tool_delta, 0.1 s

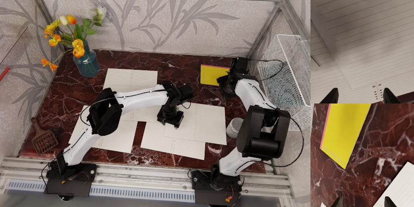R 340 728 545, 10 84 53, 29 48 -83, 53. L 89 806 386, 12 99 -10, 90 -15 -41, 58. Camera 860, 2 85 53, 100 -2 0

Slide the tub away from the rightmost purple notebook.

R503533472495506480504 L500500500500500500501
